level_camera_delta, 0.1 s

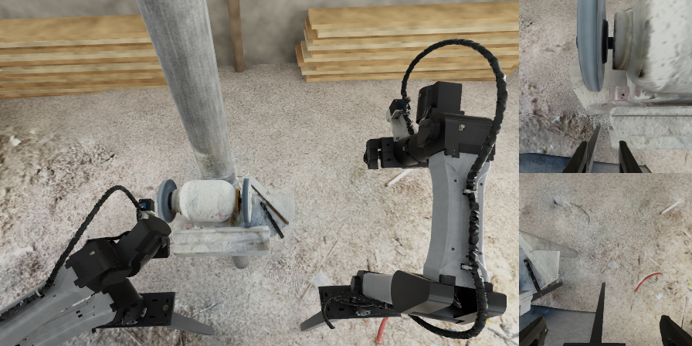R 292 541 380, -3 89 46, 100 1 4, 93. L -286 728 262, -2 79 61, 100 0 3, 27. Camera 2079, -1 85 53, 100 2 0

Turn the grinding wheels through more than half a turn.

R500500500 L503509515508507497501
